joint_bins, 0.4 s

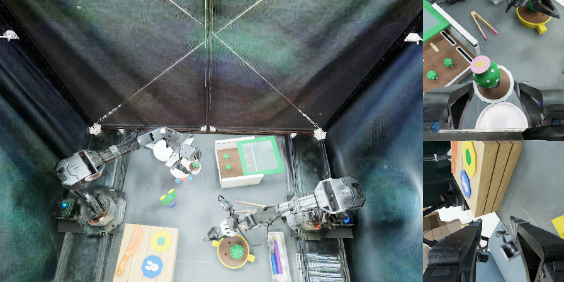R joints 10 1 43 -29 -17 113, -117 -13 129, -29 82 -50, 18 -46 -87, 33. L joints 40 7 10 -48 66 92, 162 52 181, -41 -58 -71, -82 58 0, 53. Camera -210 -10 1220, 43 -1 -90, 2 -100 2

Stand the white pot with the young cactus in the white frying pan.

106 171 118 122 52 113 141 151 125 129 129 141 139 168
